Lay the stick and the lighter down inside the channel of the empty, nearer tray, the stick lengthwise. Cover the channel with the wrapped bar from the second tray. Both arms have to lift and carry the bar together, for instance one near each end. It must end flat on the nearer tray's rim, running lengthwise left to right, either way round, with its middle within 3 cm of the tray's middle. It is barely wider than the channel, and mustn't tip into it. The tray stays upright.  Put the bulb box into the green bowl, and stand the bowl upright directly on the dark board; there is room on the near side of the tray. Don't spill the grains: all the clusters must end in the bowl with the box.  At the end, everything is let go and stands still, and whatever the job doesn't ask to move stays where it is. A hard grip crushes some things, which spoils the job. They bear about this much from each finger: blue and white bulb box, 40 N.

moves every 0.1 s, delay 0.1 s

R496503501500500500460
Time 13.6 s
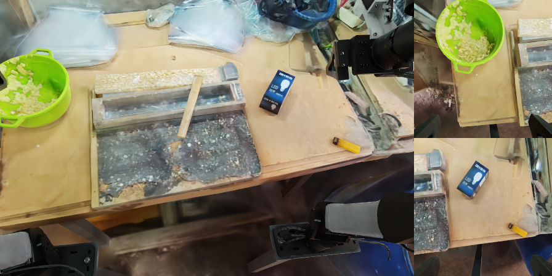C561 R578606352497590544599497513092 L403608332499589546600499506092

R492506503500501500460
R480513507499502500471
R470517512500504501489
R458524518501508501495
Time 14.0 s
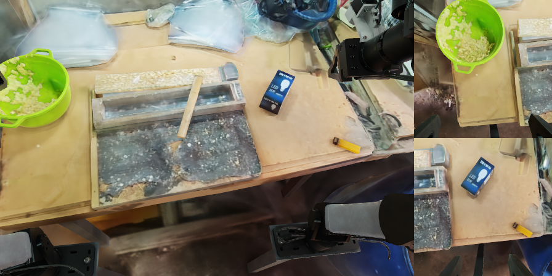C561 R573610353495591541599498516045 L403608332499589546600499506092

R452530524501512501500
R445535530502514501500
R443539534502517501500
R442539536503518501500
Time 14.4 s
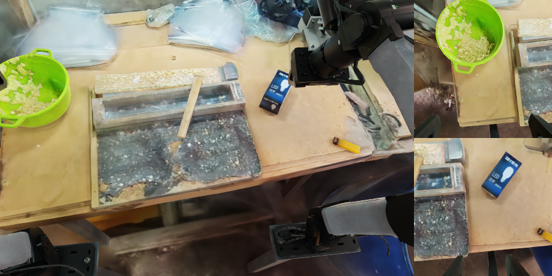C561 R554621357495593536599499515043 L403608332499589546600499506092

R441538536504519502500
R440538536504519502500
R439538535504518502500
R438535535504517503500
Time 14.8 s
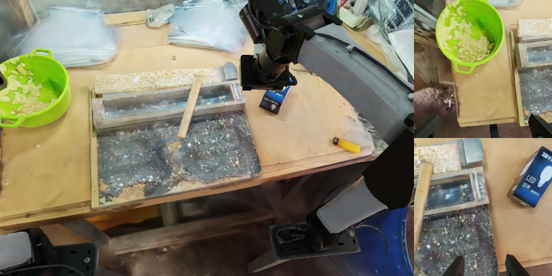C561 R533638364500595532600498505043 L403608332499589546600499506092

R436529537506516504500
R441522535507515505500
R447520531506514504500
R459516525505512503500
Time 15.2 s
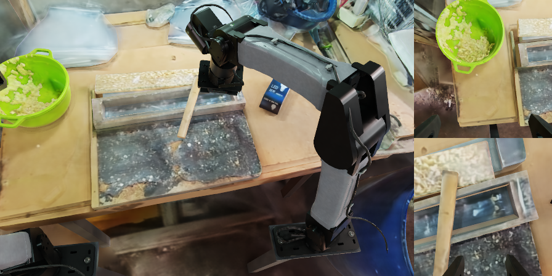C561 R513652373502595531600500495043 L403608332499589546600499506092

R467513521504510502500
R478507515504508501500
R485504512504507500500
R493500508504505499500
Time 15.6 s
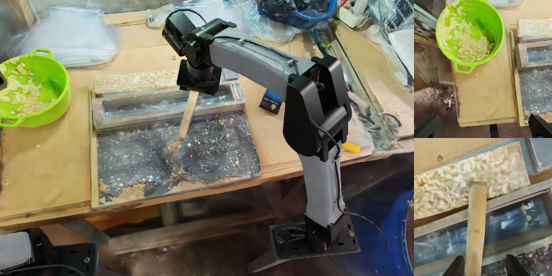C561 R503657377501595532599503488043 L403608332499589546600499506092

R496498507503504499500
R499497506503503498500
R499497506503503498500
R500499505503502498500
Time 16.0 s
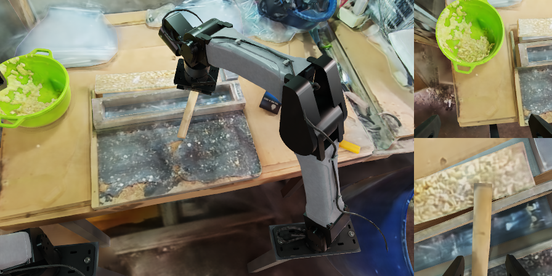C561 R501657378501595533599504486043 L403608332499589546600499506092

R500499505502502498500
R500500504502502498500
R500500502
hold
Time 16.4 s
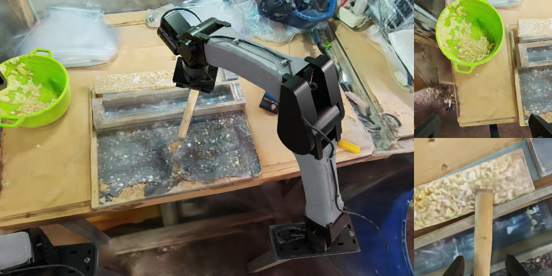C561 R501657380502594535599503485043 L403608332499589546600499506092

hold
hold
hold
R499500499
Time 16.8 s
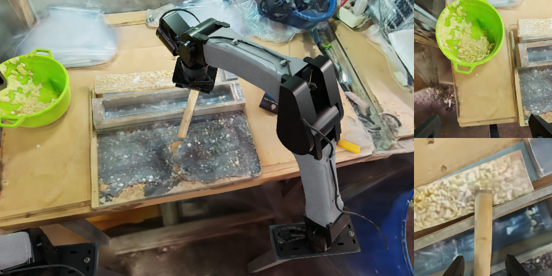C561 R501657380503593535599503484043 L403608332499589546600499506092

R497500499
R495505499499501500500
R495510497
R497519496496501497500
R498524497495501496500
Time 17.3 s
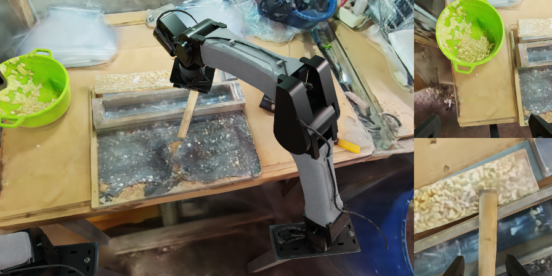C561 R499658380503594535599503484043 L403608332499589546600499506092

R500526497495501496500
R502524496495501495500
R503516496497500496500
R503511496497500497500
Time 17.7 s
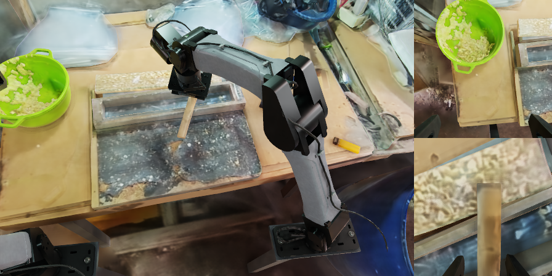C561 R499666380507595531598498483043 L403608332499589546600499506092

R502506497
R502504497
R502503497
R502502497
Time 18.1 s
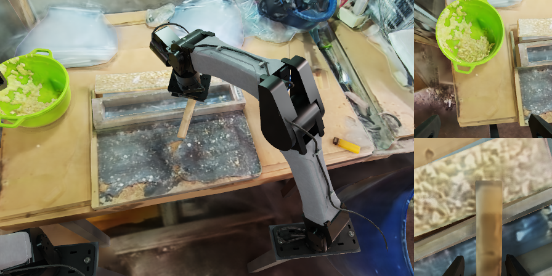C561 R499668379508595530598497483043 L403608332499589546600499506092

R502502497
R502502497
R502502498
R501501498
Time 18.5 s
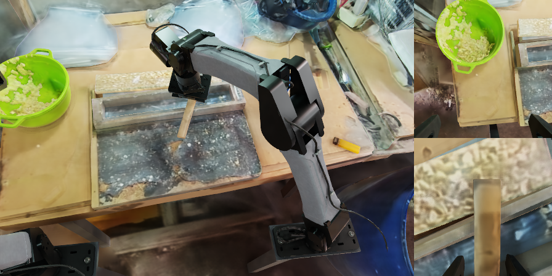C561 R499668379509595530598496483043 L403608332499589546600499506092

hold
hold
hold
hold
R500501500500500500467 L501504503500501500466
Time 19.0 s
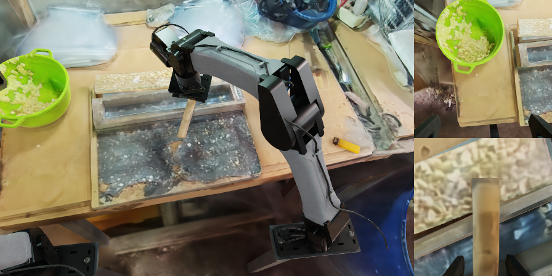C561 R499668379509595529598496483043 L403608332499589546600499506092

R500501500500500500467 L501507506500503501466
R500501500500500500484 L503517514500506502483
R500501500500500500486 L503522522500509503500
R500501500500500500486 L506534535501515505500
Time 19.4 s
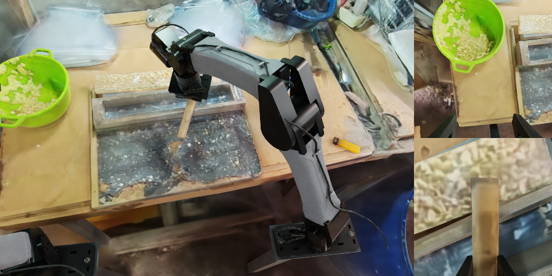C561 R499668379509595529598496483024 L403612333500590543600498504059

R500501500500500500486 L507541544502519507500
L509549553503523508500
L509551559504525509500
R500496500 L509548559506524509500
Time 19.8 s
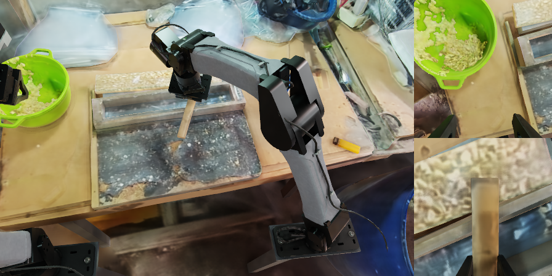C561 R499668379509595529598496483024 L405629343504592538599501487059

R500491500 L509544557508523509500
R500477500 L508536549508521508500
R499463500 L506529544508518507500
R498456501501498501490 L505524534507514505500
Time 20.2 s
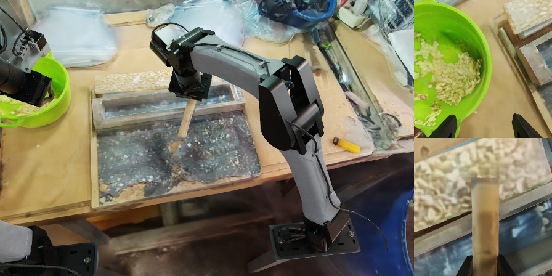C561 R499665379510595529598495483024 L407646357506593537594508466059

R499457498500495500490 L505522526506511504500
R495471494499482498490 L505524516502508502500
R489479492499469497490 L505526511498506500500
R481490491499454497490 L504528508495504499500
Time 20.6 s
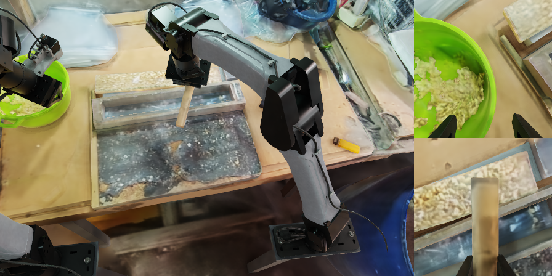C561 R497655380507595531599496489024 L408654363506592539590511459059

R473492491500445499490 L504530505494503498500
R468494493501439501490 L505523503495503498500
R461488496504436506490 L505517502496503499500
R457484498506434509490 L505509502498503499500
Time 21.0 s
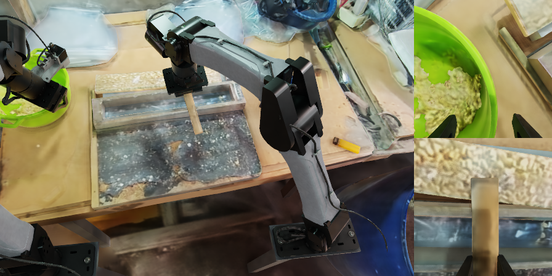C561 R493661377502597525593489536024 L408662363507594532590508457059

R457484498506433510490 L505505502
R456484499506432511490 L505503502
R457488499506432511490 L505503502
R457493500505435511490 L505503502
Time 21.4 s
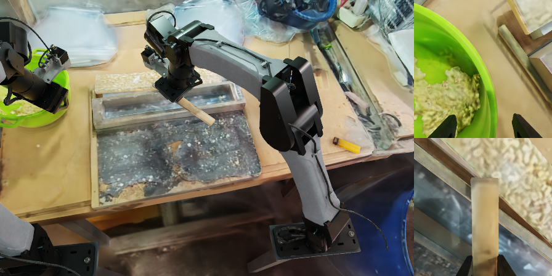C561 R483662374485597520555492583024 L408663363507595531590507457059

R460500499504438510490 L504503502
R470503496502447508490 L504502501
R478501493500454506490 L503500501
R486496492499465506490 L502499501
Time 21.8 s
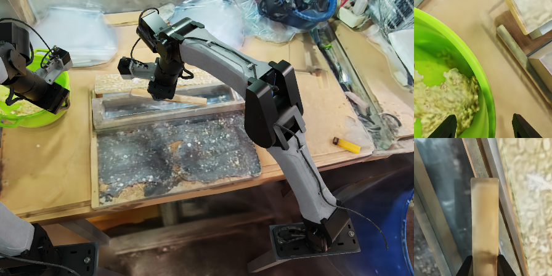C561 R471665374471595511504490599024 L408664364507595530589507455059

R491493493498474506490 L502499501
R496492493497483505490
R498492495497489505490
R499493497497493505490
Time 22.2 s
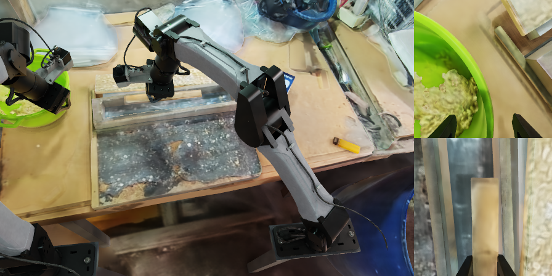C561 R468665373469595504481489598024 L409664364508595531589507455059

R499493498497495505490
R498493499497497505490
R498493500497497505490
R497493500498498505490
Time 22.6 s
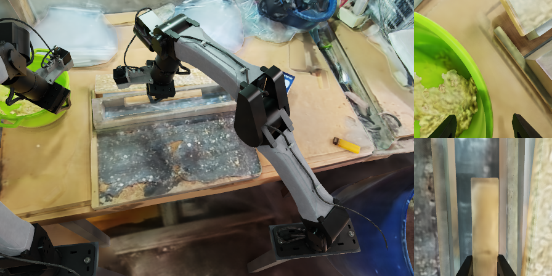C561 R468665372468595502478490597024 L409664364509595531589506455059

R497496500499498504490
R498498498
R498499498
hold
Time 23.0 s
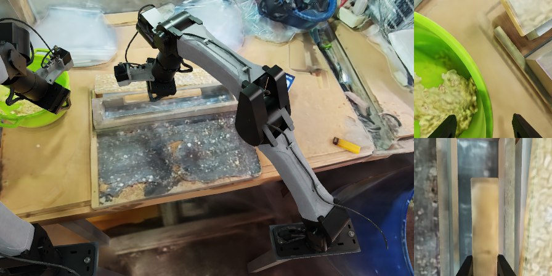C561 R468664372465594500477491597024 L409664364509595531589506455059

hold
R499497501
R498495502
R498494502
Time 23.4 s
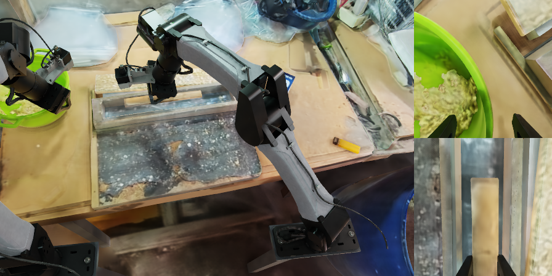C561 R469665371466594498476493597024 L409664364509595531589506455059

R498494502
R498494502
R498492502
R499492502
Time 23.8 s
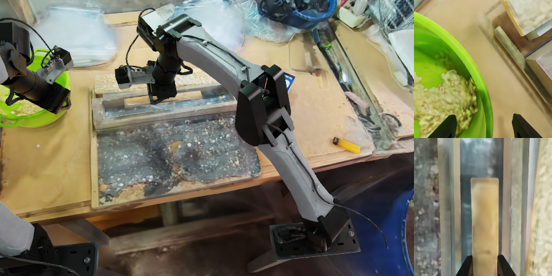C561 R468666371466594499476493597024 L409664364509595531589506455059

R499498502501501500490
R499503502500500499490
R500511501499500498490
R501519501497500497490
R503528498495500495490 L500500500500500500460
R503534498495500494490 L500500500500500500460
R505537496494500494490 L500500500500500500461
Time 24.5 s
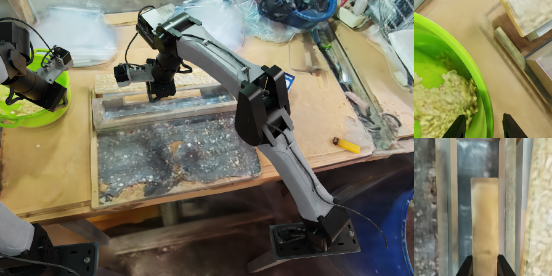C561 R468665372465594500476491597024 L409664364509595531589507455030

R505536496494500493490 L500500500500500500481
R505532496494500494490 L499500499500499500490
R505532496494500494490 L499500499500499500490
R506529495495500494490 L499500500500499500490
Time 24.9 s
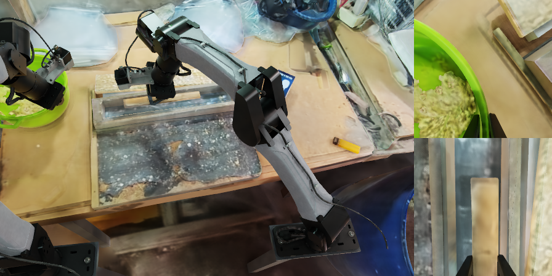C561 R468668372466594498476493597024 L409664364509595531589506455011

R505524496495500495490
R505523496496500495514
R505523496495500495506
R505523496496500495500
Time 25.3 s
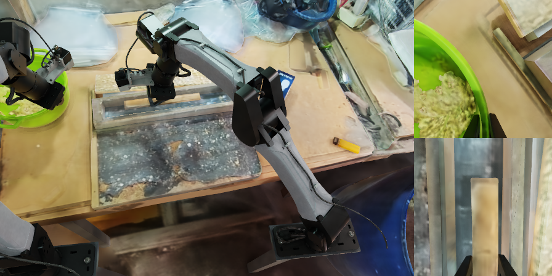C561 R468669372467594498476494597030 L409664364509595531589506455011

R505521496496500496500
R505515495497500496500
R504510497498500497500
R504509497498500497500
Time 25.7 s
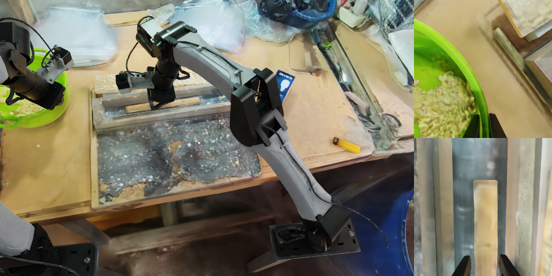C561 R468673372468595496476496597030 L409664364509595531589506455011

R503502498499500498500 L499494500
R502492500 L499488500
R500472502504501503500 L499472500
R498455503507501506500 L499456500
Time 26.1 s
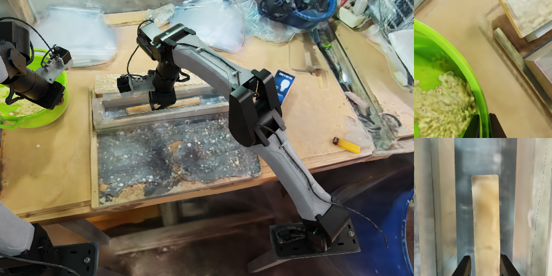C561 R469675371470595494476499597030 L409663364509595530589506455011

R498441504510501509500 L499439499
R497424506513501512500 L501430495
R507420507512502510500 L510435483499505501490
R517424507510504508500 L519445473497508501490
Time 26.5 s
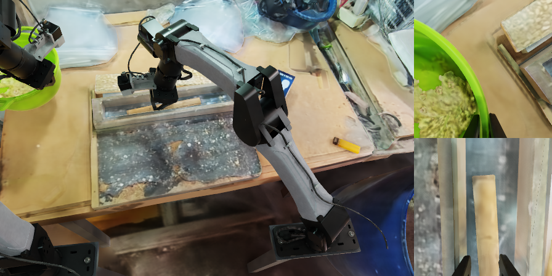C561 R470668370469595495476497597030 L409646368509594534589508456011

R543444502507507503533 L536463457495515501490
R565462498505510500533 L550469449497520501490
R579474497506512500516 L558475445500524501490
R578475504512512503500 L559485443501526501490
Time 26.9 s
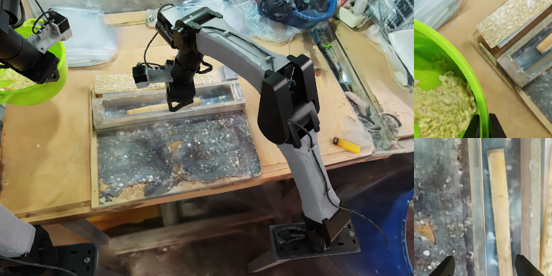C561 R485660366472596495483500598062 L419636360512595529584506446011

R576478506515511504500 L557497444500526500490
R574482507515511504500 L555504447500525500490
R574486507515510503500 L554505449501525500490
R576489506514510502500 L554503452502525500490
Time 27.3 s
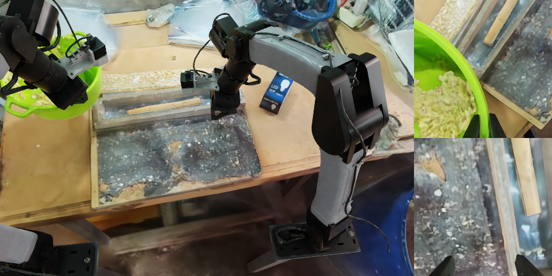C561 R514661362474597499497500600062 L439636344519595523567504426011

R577491504514509501500 L553501455504524499490
R578492502514509500500 L553501457505523499490
R579493501513508499500 L552503459505522498490
R580494500512508498500 L552502462505521498490
